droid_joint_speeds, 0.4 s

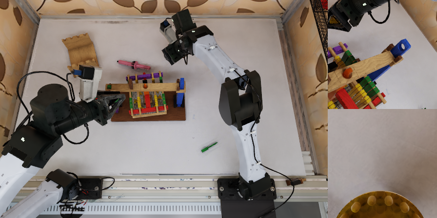R joints 24 140 122 -46 -8 -14, 522 -53 69, 35 30 -89, 64 -77 -1, 65. L joints -27 51 47 -22 23 -22, 245 108 277, 56 -72 -40, -53 -69 50, 23. Camera 7 -18 856, 33 0 -94, 0 -100 0

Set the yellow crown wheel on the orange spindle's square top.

[0.10, -0.22, 0.15, -0.44, -0.19, -0.38, 0.76, 0.00, 0.00, 0.00, 0.00, 0.00, 0.00, 0.78]
